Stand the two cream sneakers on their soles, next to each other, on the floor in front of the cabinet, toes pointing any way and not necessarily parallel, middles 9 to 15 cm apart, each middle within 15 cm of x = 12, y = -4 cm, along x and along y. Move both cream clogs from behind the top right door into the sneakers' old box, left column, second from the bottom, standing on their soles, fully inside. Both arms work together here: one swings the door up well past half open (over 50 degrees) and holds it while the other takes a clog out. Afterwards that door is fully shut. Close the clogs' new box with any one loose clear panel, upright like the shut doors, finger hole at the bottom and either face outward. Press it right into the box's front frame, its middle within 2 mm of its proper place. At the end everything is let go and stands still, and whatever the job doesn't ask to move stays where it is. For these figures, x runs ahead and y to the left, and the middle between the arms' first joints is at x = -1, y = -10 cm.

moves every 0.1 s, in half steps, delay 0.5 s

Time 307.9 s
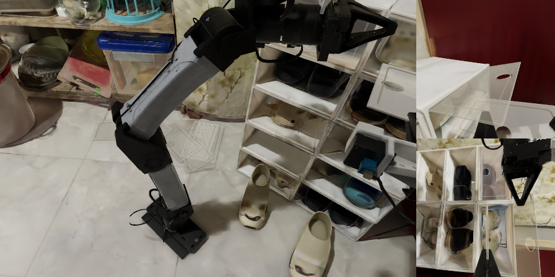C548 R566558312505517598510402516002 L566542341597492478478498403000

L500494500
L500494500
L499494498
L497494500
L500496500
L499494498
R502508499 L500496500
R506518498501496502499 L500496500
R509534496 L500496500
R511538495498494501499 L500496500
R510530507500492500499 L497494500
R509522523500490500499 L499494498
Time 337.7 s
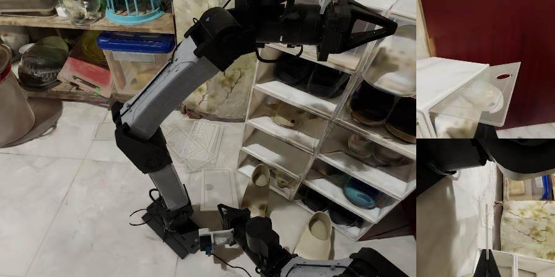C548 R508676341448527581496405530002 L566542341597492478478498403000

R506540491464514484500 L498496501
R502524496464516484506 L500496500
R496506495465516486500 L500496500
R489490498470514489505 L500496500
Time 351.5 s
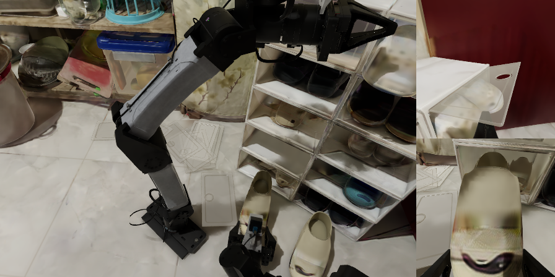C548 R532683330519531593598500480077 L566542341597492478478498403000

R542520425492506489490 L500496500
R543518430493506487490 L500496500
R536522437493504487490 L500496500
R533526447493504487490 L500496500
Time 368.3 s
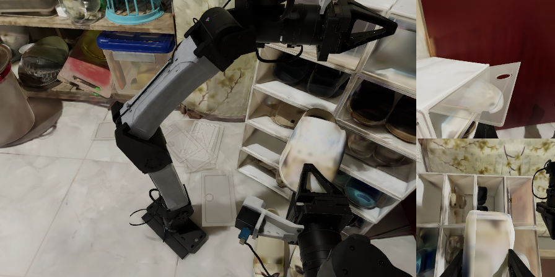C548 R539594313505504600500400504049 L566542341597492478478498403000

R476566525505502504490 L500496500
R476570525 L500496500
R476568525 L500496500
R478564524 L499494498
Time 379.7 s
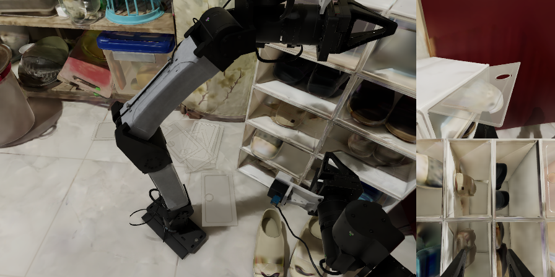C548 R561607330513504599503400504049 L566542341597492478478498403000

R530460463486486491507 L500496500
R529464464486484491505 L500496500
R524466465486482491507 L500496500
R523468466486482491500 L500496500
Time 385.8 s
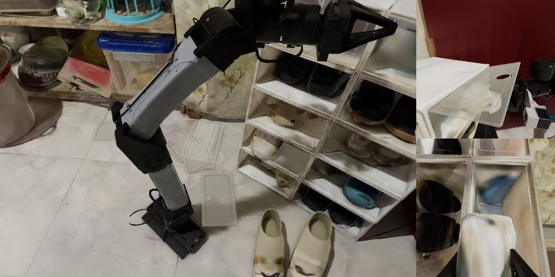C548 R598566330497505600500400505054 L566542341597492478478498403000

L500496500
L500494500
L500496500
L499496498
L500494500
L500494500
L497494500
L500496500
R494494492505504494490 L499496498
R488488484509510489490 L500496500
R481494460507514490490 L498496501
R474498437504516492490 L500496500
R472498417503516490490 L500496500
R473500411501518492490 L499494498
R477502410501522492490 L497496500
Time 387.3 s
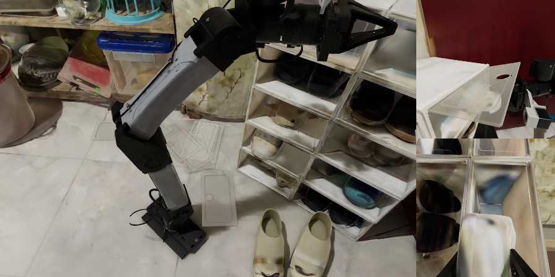C548 R598566330497505600500400505054 L566542341597492478478498403000

R482500414501526492490 L497496500
R497502438503524493490 L500496500
R503500439503528493490 L500496500
R502498434504528495490 L499494498
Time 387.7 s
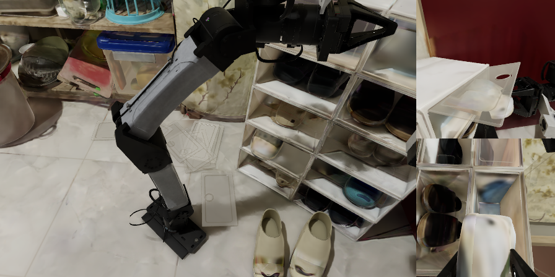C548 R592565322501504600498400504054 L566542341597492478478498403000

R502496444504526495490 L500496500
R498492440506522498490 L500496500
R497486438508522501490 L500496500
R489484441510516503490 L500496500
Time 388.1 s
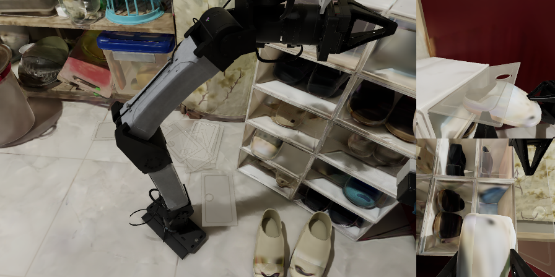C548 R584565309505504600497400504054 L566542341597492478478498403000

R482496461510510507490 L500496500
R479510481510510510490 L500496500
R469514491509504513490 L500496500
R460518502511500515490 L500496500
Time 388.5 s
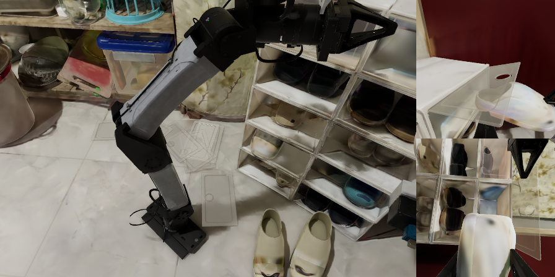C548 R578565300508504600495400504054 L566542341597492478478498403000

R459524515510498517490 L500496500
R456536524510498517490 L498496501
R466520517510498517490 L500496500
R464520519510498517490 L500496500
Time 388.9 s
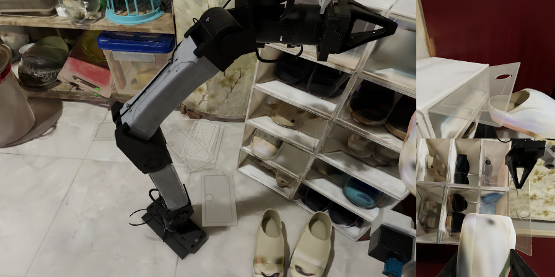C548 R571568294506503600494400503054 L566542341597492478478498403000

R462524520510496517490 L500496500
R453540524509496516490 L498494501
R456546524509496516490 L500496500
R456544524509498516490 L500496500
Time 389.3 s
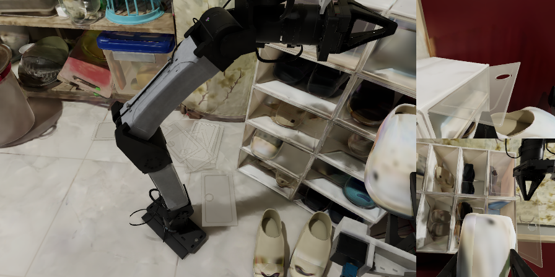C548 R563576296505503600495400503054 L566542341597492478478498403000

R462538523510498517490 L500496500
R465538520512498516490 L500496500
R468542521513498518490 L499494498
R476534518512500516490 L500496500
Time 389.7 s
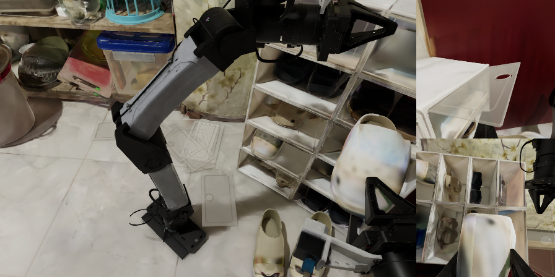C548 R556586301503504600494400505054 L566542341597492478478498403000

R477536519512500516490 L498494501
R480536520513500518490 L500496500
R486528515513500518490 L499494498
R485534516513500518490 L499496498
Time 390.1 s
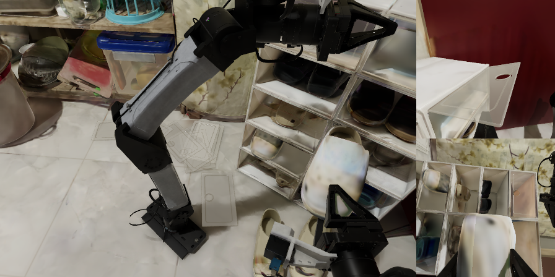C548 R548598305502505600494400505054 L566542341597492478478498403000

R483536517513500518490 L500496500
R485528516513502518490 L500496500
R483536517513502515490 L500496500
R483536517515500517490 L500496500
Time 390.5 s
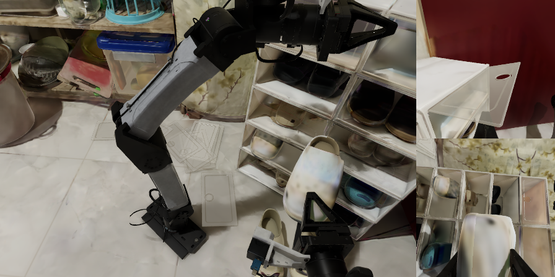C548 R544609308501506600494400506054 L566542341597492478478498403000

R488528514515500517490 L500496500
R487532517513500515490 L500496500
R483532517515500517490 L500496500
R486526515515502517490 L500496500
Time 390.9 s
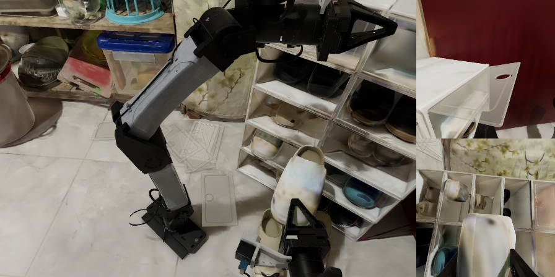C548 R540620311501506600494400506054 L566542341597492478478498403000

R485536516512500513490 L500496500
R486532515513500515490 L500496500
R488526514513500515490 L499496498
R493526510511502512490 L500496500
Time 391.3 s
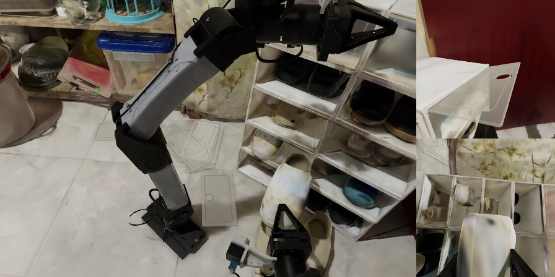C548 R537631314501505600495400505054 L566542341597492478478498403000

R495516506509502509490 L498496501
R499510506509502509490 L498494501
R501508504507500507490 L500496500
R500506503506500505490 L500496500
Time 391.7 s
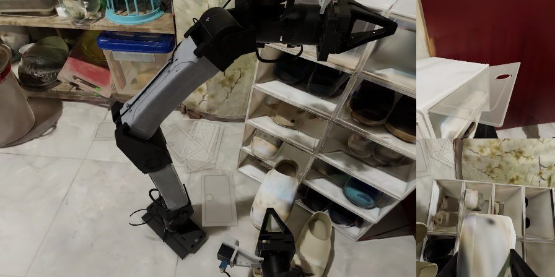C548 R533642317501505600495400505054 L566542341597492478478498403000

R501502502506500505490 L500496500
R503500500506502505490 L500496500
R503500500506502505490 L500494500
R503500500506502505490 L499494498
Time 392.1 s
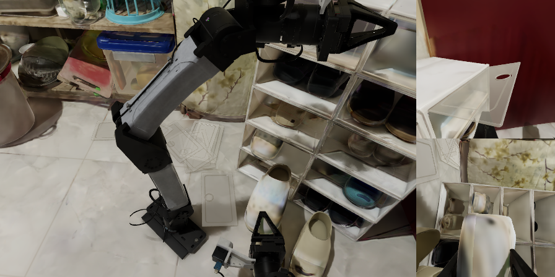C548 R531649319501506600495400506054 L566542341597492478478498403000

R501500502506500505490 L500496500
R503494500506500505490 L500496500
R504488499507500507490 L500496500
R504482499507502507490 L500496500
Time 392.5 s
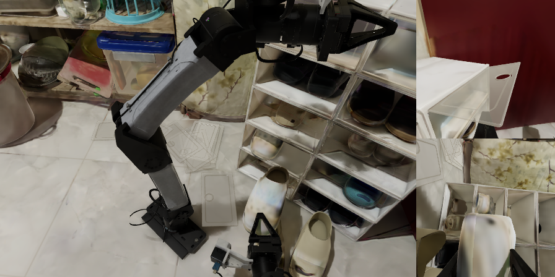C548 R531652320501507600494400507053 L566542341597492478478498403000

R506482498507502507490 L500496500
R506484498507502507490 L500496500
R506484498507502507490 L500496500
R506486498506502505490 L498494501
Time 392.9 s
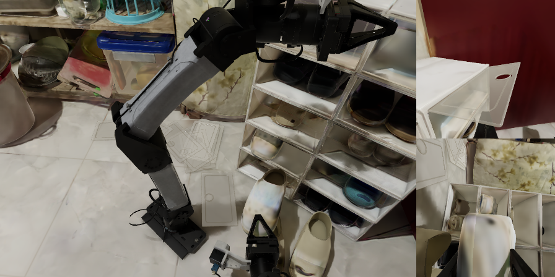C548 R530655320501508600492401508053 L566542341597492478478498403000

R506490498505502504490 L497494500
R506494498 L499494498
R504498499 L500496500
L497494500
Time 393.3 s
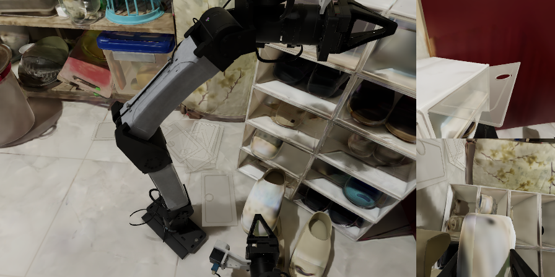C548 R530654320501507600493400507053 L566542341597492478478498403000

L500496500
L499496498
L499494498
R511504529 L475498510500502497500
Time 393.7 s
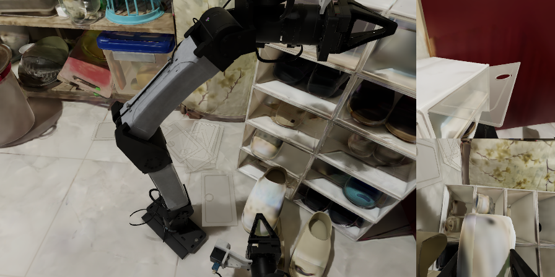C548 R530653320501504600496400504053 L566542341597492478478498403000

R521504556496500498490 L454502521500506497500
R517502554 L454502518500506497500
R513496559498500501490 L456500532498494497500
R507492564500498503490 L472506540494484502500
R500494554 L500550547482484520500
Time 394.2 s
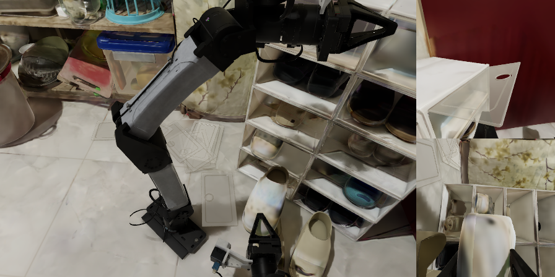C548 R531653320502504600496400504053 L566542341597492478478498403000

R513494562498500501490 L539570558472476530500
R516494567498502501490 L564572568465468533500
R513492559 L568576567464468536500
R520494565498504501490 L573574556466470535500
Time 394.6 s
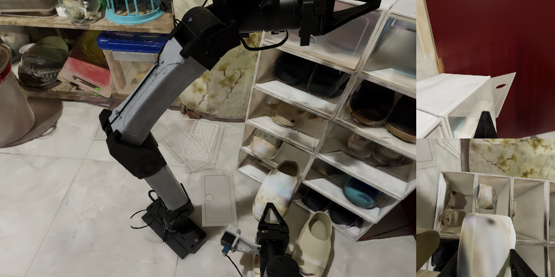C548 R538654329507505600495400506053 L556532344595478478480510402000

R526496567498506501490 L576576547469470535500
R522496561 L575586539471476538500
R528494566498506501490 L594604524476482545500
R516494543 L590618526479488550500
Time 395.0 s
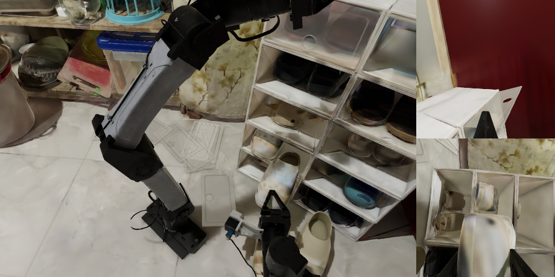C548 R541654338509506599496400506053 L552524346593467487491513401000

R511492529 L586624524481492553500
R504494512 L575624532483492552500
R517494534500506503490 L589626510486496552500
R517492534500506503490 L586624507486498552500
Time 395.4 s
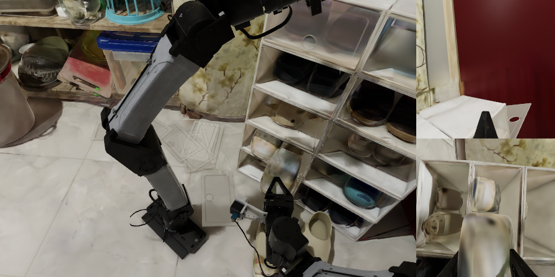C548 R545655348512506599496400507053 L553518346591459497500507400000

R515492531 L585624508486498552500
R508492514 L577624521486496552500
R508492514 L572622517488496551500
R521494532502506503490 L573640502489500560500
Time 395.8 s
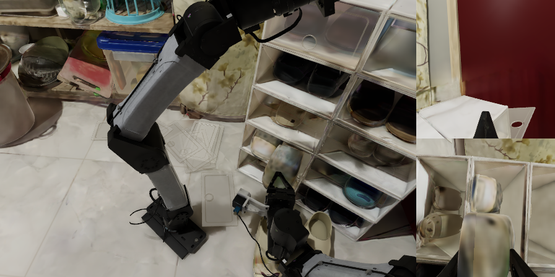C548 R547655351513507599496400507053 L556518346591459500503505400000

R521494532502506503490 L573640502489500560500
R516494525502506503490 L572640507489498560500
R509490513 L569636514489496557500
R507488510 L568634515489498557500
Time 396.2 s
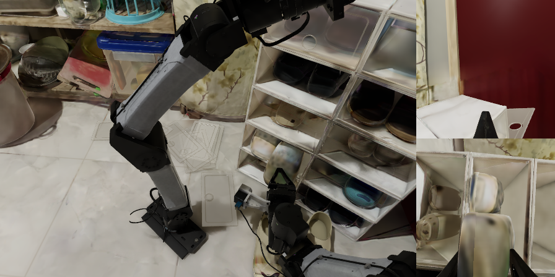C548 R548655354514507599496400508053 L559519345591460500502504400000

R508488511 L568634515489498557500
R507488510 L568634515489498557500
R509488509 L565630515490498554500
R518494522 L559636499491500556500
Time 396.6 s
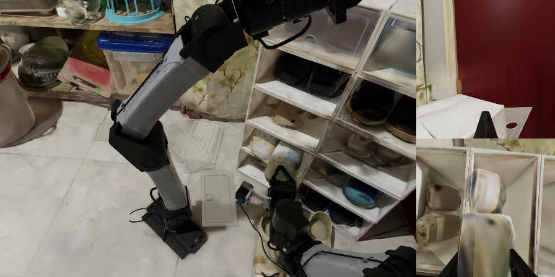C548 R550656357515507599496400508053 L559519343592460500501504400000

R522504526501504502490 L542632490491500553500
R524512527 L520620483493498545500
R518516514500504500520 L506610491496492535500
R515512504499504498520 L495600496497488527500
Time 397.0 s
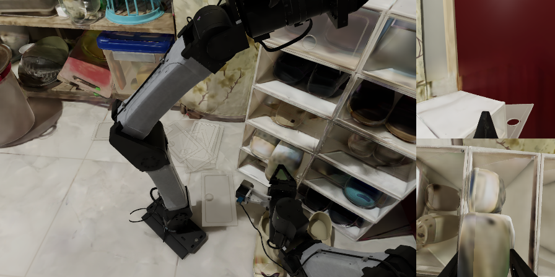C548 R550655358515507599497400507053 L562523344594465501502503400000

R503506488500506500514 L495592504498488521500
R484504472500504500500 L503584510498488518500
R462518451494502499500 L510578517497488517500
R448530431488500497500 L517576520497488517500
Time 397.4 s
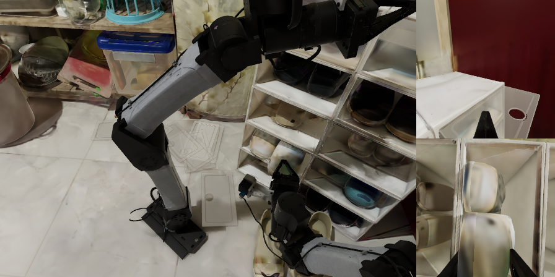C548 R553655361517506598498400506055 L570537342598480501501500400000

R451534432486498498500 L512562516497492517500
R459500453485500503493 L514560519498492518500
R470470475485504511493 L518564524498492521500
R472456486488504511486 L521566522498492521500
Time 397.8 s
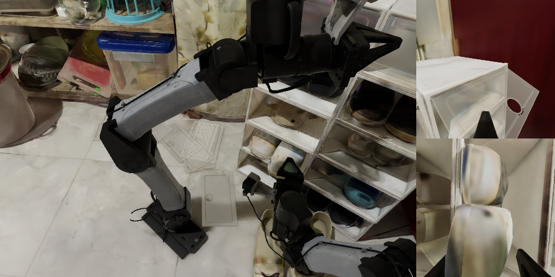C548 R556655361523505597498400506072 L571549342599487506506500400000

R479466491491500509486 L524568527498492524500
R481496484490496503488 L526564528498492524500
R485514483489494498495 L522558526498494524500
R485512486492494499500 L518556524496494522500
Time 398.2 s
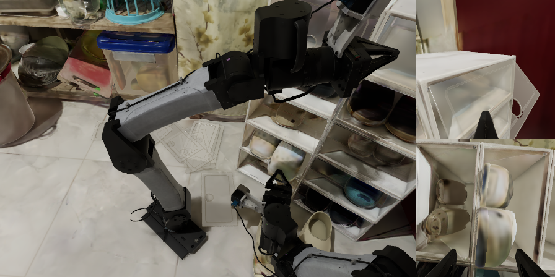C548 R549659354524510596498401511067 L574554344599488510510499401000

R483506487494492499500 L514552519498494521500
R483502487494492499500 L511548519497496520500
R485500489496494501500 L509546516497496520500
R489500491497494500500 L510546517498496521500
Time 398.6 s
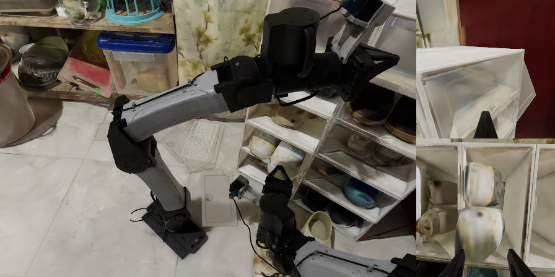C548 R548653354528513595503401512050 L578558347599490513513499401000

R494502495 L512546516496496522500
R498506497 L511546519498496521500
R499508498 L506540515497496520500
R500504500 L498532511497496517500
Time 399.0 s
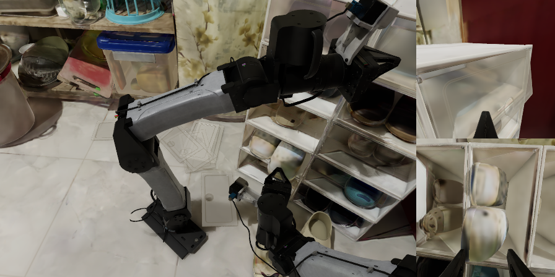C548 R547654353527515595503401515050 L580560349599492515515499401000

L495530511497498517500
L495530511497498517500
L495530511497498517500
L495530511497498517500
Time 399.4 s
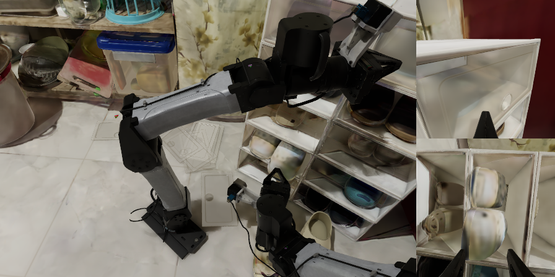C548 R546653353525516595503401515050 L583563350599494516516500401000

L496530508497498517500
L497532507497498517500
L499532506498498514500
L501530504497498512500
L502528503498498511500
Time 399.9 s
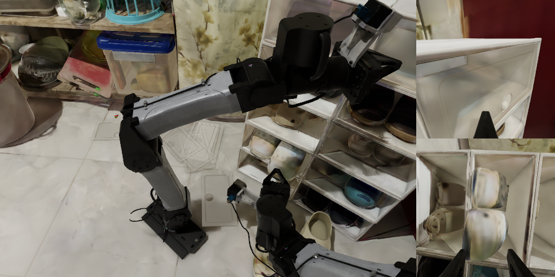C548 R546654353525516596502401516050 L583563350599494516516500401000

L501522504499498508500
L501516504499498506500
L501512504
L502510503
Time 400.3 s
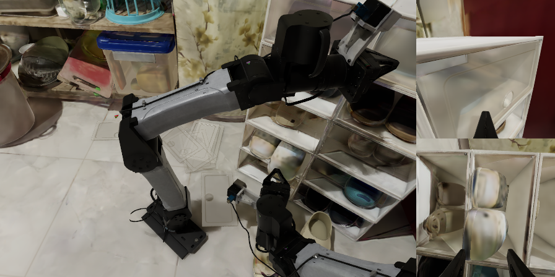C548 R546654353525516596502401516050 L582563351599497516516500401000

L502508503
L502508503
L501508504
L502508503
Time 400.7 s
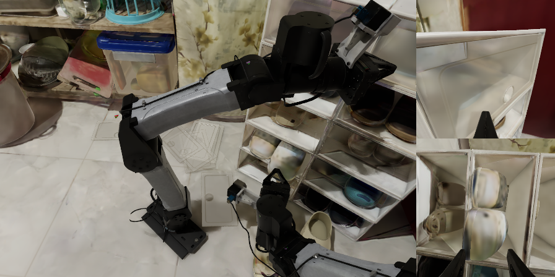C548 R546654353525516596502401516050 L582565351599500516516500401000

L502506503
L502504503
L502504503
L502504503
L502504503
L502504503
L502504503
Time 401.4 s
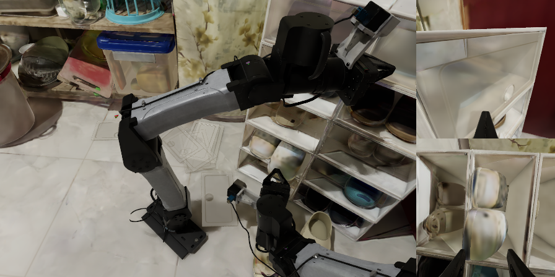C548 R546654353525516596502401516050 L582566351599501516516500401000

L502504503
L502504503
L502504503
L502502503
hold
R509504516500502500500 L479508491500494503500
R519506533498504501500 L456512480500492503500
R524508547498506501500 L435518468499492506500
R529508558498506501500 L418502451
R527508557497506500500 L407506454497498507514
R524510554496504498500 L401494458495498506511
R516510543 L416478472496498501508
R514510539496502498500 L415482488494496505522
R514512539495502496500 L414488498491492509522
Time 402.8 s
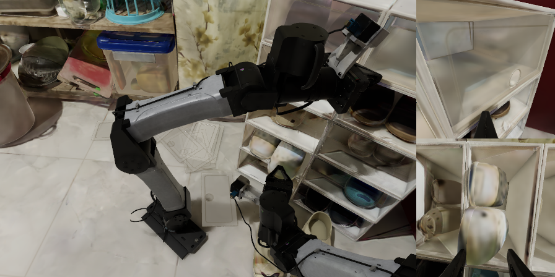C548 R549653356527515595503401515050 L578572351597507524524501403000

R515512541495502496500 L410490501489492513513
R522514544493504497500 L400476505489490508524
R524514544493504497500 L393470506487490507524
R522516544493504497500 L402472504488490504514
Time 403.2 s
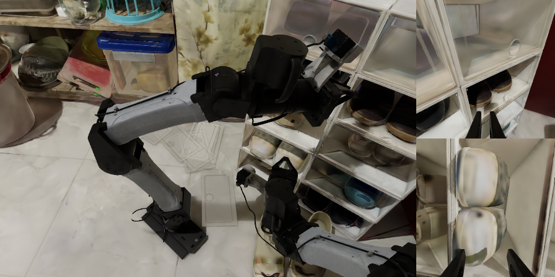C548 R554653363531515594505401514050 L566577350594516531531503405015

R518516539493502497500 L403478509486488505524
R515518534493502497500 L402486514485486506523
R510516527495502496500 L419484507487490502513
R507516520 L420490506484490499509
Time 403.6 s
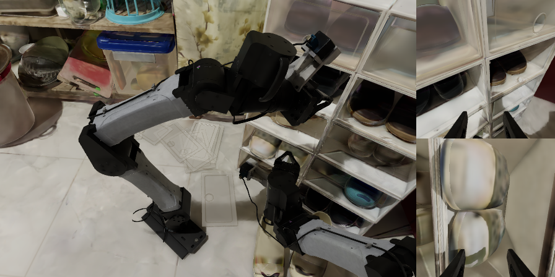C548 R557652368533514593505401513050 L555582354587529540541505409049

R505516514496500498500 L420496506482488498509
R483510490496498498500 L423504509482486498507
R461508469496494498500 L427506506482486496500
R457506462496494498500 L445502495484494492500
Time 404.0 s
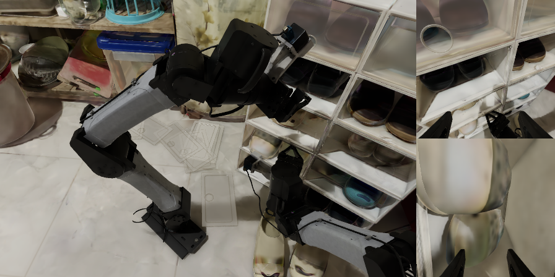C548 R560652372536514592506401513050 L543582359578538549551506414078

R443498448497492500500 L452508495483494493500
R439476443501490502500 L459516495484494495500
R447466447504492505500 L467518492483498493500
R441476476502492503500 L466524490481498494500
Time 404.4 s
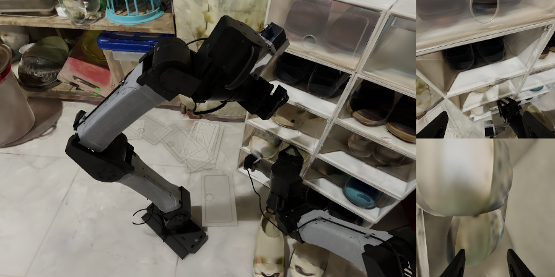C548 R560653373536515592505401514050 L532586364568547557562506422088

R434492508500494503500 L464528494479496495500
R451500518 L477516485483502493500
R444510535498498501500 L477518485483502493500
R440526543496496498500 L476520488484502492500
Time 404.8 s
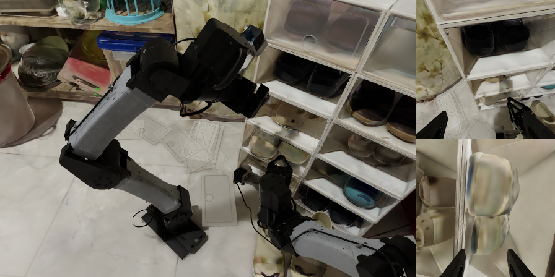C548 R551656365531517594502402517050 L523590368559551562571504430088

R446528541496498498500 L479516488487502492500
R471524538 L477520489487502492505
R494516536496504498500 L477524492486500495505
R509506543497506500500 L464532504486490498500
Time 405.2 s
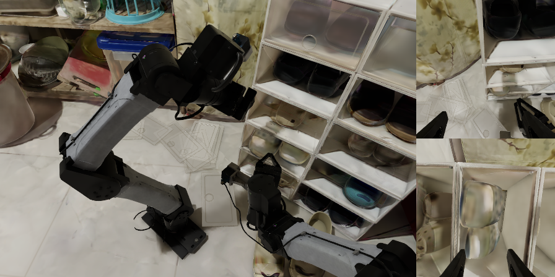C548 R542652365527515595503401515050 L516598372548559565578504438088

R514508544497508500500 L466530505488490497500
R520516535494508499500 L483514497493498493500
R523518535493508497500 L503496488496508488500
R521518539493506497500 L520480480501516484500
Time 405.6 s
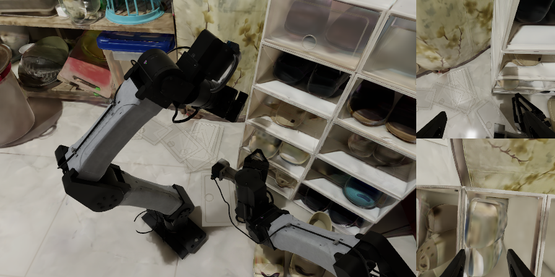C548 R535654370525515595502401515050 L509604375538566565585504447091

R522516541496506498500 L524476478503518483500
R524516540496506498500 L524476478504518482500
R520520535493504497500 L524476478504516482500
R512520526493502497500 L523476481505516484500
